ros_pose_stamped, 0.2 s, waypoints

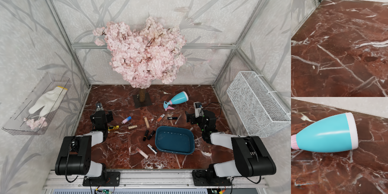R 383 -263 118, 91 14 -39, 19 -98 10, 89. L 378 362 107, 84 32 -43, 32 -95 -8, 89. Camera -117 60 889, 63 0 -77, 0 -100 0
right_pose: {position: {x: 0.3827, y: -0.2627, z: 0.1181}, orientation: {x: -0.826, y: -0.105, z: -0.553, w: 0.011}}
right_gripper: {position: 0.0887}
left_pose: {position: {x: 0.3777, y: 0.3621, z: 0.1073}, orientation: {x: -0.839, y: -0.116, z: -0.519, w: 0.117}}
left_gripper: {position: 0.0892}

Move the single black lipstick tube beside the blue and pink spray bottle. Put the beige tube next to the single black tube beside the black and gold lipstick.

right_pose: {position: {x: 0.3842, y: -0.2471, z: 0.1170}, orientation: {x: -0.848, y: -0.201, z: -0.490, w: -0.011}}
right_gripper: {position: 0.0799}
left_pose: {position: {x: 0.3713, y: 0.3398, z: 0.1075}, orientation: {x: -0.876, y: -0.011, z: -0.467, w: 0.116}}
left_gripper: {position: 0.0811}
